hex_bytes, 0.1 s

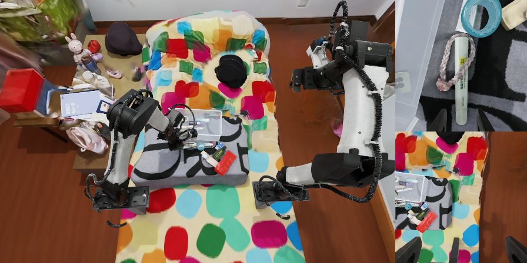R 354 522 462, -3 88 47, 100 0 6, 94. L -90 957 446, 28 96 5, 23 -1 -97, 32. Camera 996, 0 88 48, 100 0 0

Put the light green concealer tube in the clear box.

8008008008008008000007EE805828800800800AA1
